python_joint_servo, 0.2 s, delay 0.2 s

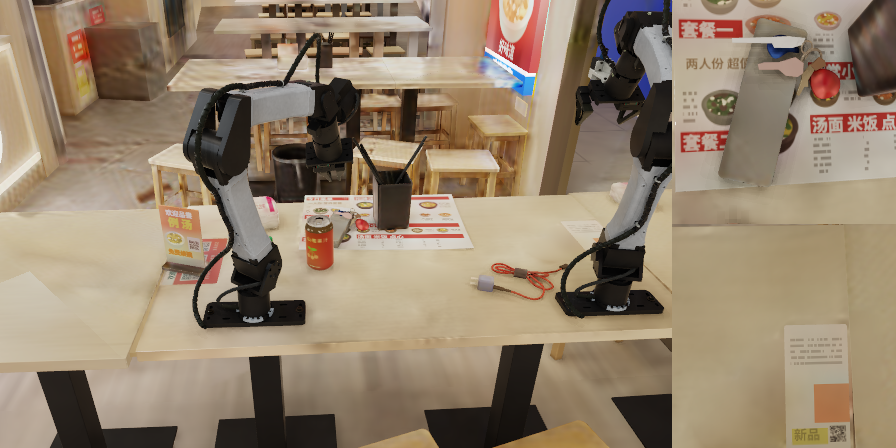R joints -12 76 98 -84 -6 -11, 273 -403 306, 48 0 -88, 0 -100 1, 93. L joints -39 74 67 -55 -10 -34, 260 190 188, 48 -15 -87, -8 -99 13, 17. Camera -886 240 688, 88 -4 -48, -5 -100 0
right.servo_j([-0.218, 1.331, 1.716, -1.466, -0.103, -0.199])
right.gripper.move(0.093)
left.servo_j([-0.672, 1.285, 1.166, -0.959, -0.182, -0.586])
left.gripper.move(0.017)

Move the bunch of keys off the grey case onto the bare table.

left.servo_j([-0.420, 1.587, 1.456, -1.260, -0.061, -1.066])
left.gripper.move(0.037)
